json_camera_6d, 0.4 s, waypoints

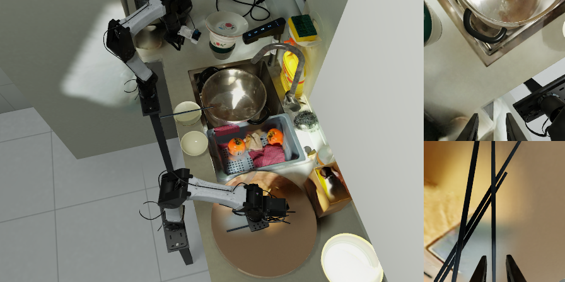R 162 289 1330, 15 45 88, 25 84 -48, 23. L -140 -417 1610, 17 51 85, -37 83 -42, 32. Camera 1440, -1 -45 -89
{"right": {"position": [0.162, 0.289, 1.330], "rotation": [0.957, -0.290, -0.014, 0.248, 0.843, -0.477], "gripper": 0.023}, "left": {"position": [-0.140, -0.417, 1.610], "rotation": [0.912, 0.248, -0.326, -0.375, 0.826, -0.420], "gripper": 0.032}}

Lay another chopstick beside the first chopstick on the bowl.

{"right": {"position": [0.162, 0.303, 1.361], "rotation": [0.967, -0.239, 0.084, 0.251, 0.860, -0.444], "gripper": 0.024}, "left": {"position": [-0.140, -0.417, 1.610], "rotation": [0.913, 0.247, -0.325, -0.374, 0.827, -0.420], "gripper": 0.034}}
